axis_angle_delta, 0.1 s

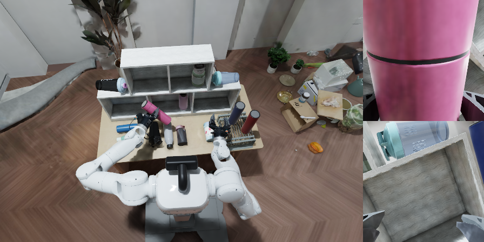R 477 -259 235, 99 -12 1, -11 -91 -40, 79. L 551 161 228, 89 -44 -13, -24 -68 69, 63. Camera -185 7 1361, 50 -2 -87, -3 -100 0

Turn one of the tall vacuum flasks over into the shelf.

right position: -0.4 -3.7 0.0; rotation: -0.61 0.57 -0.54 12.9; gripper: 7.8
left position: 0.9 5.7 -0.7; rotation: 0.93 -0.36 -0.03 15.0; gripper: 2.2
